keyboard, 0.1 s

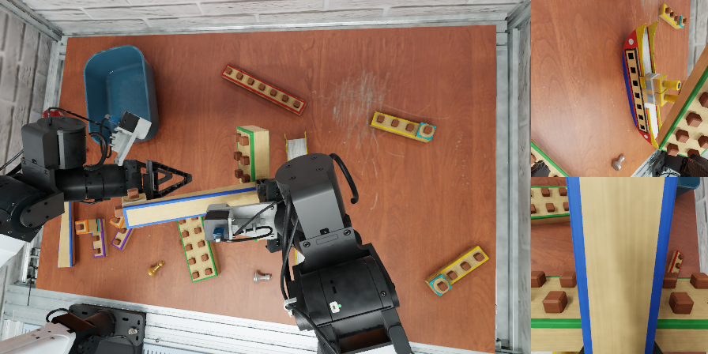R -82 463 20, -56 74 36, 5 -41 91, 31. L -258 512 53, 71 70 11, 71 -70 -13, 93. Camera 696, -16 98 10, 99 17 0

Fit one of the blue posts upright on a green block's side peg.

R> a9 f9 q2 x31
